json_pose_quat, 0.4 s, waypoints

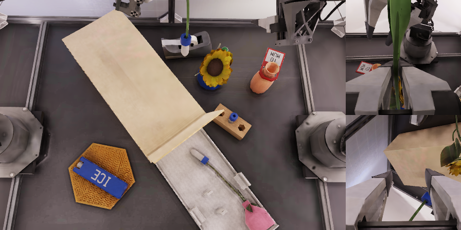R 181 -158 378, 43 38 -82, -86 -12 -50, 36. L 174 -30 434, -13 -94 -30, -99 11 10, 4. Camera -148 -5 773, 30 0 -95, 1 -100 1
{"right": {"position": [0.181, -0.158, 0.378], "rotation": [0.297, -0.747, 0.593, -0.051], "gripper": 0.036}, "left": {"position": [0.174, -0.030, 0.434], "rotation": [0.465, 0.559, -0.582, 0.364], "gripper": 0.004}}

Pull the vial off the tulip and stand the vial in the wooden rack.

{"right": {"position": [0.242, -0.144, 0.370], "rotation": [0.292, -0.648, 0.703, -0.001]}, "left": {"position": [0.207, -0.089, 0.452], "rotation": [0.394, 0.384, -0.654, 0.519], "gripper": 0.000}}
